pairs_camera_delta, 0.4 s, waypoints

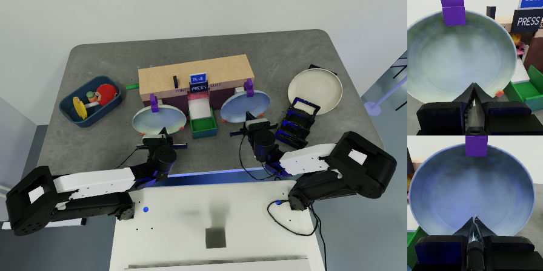R 163 -79 834, -17 -77 61, 98 -17 7, 0. L -141 -18 804, -2 -72 69, 100 -1 2, 0. Camera 819, -1 -47 -88

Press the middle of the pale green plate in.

R: position x=+0 y=+0 z=+0 rotation rx=-0.5 ry=-0.2 rz=-0.3 | L: position x=-14 y=-7 z=+3 rotation rx=+4.7 ry=-3.4 rz=-7.4
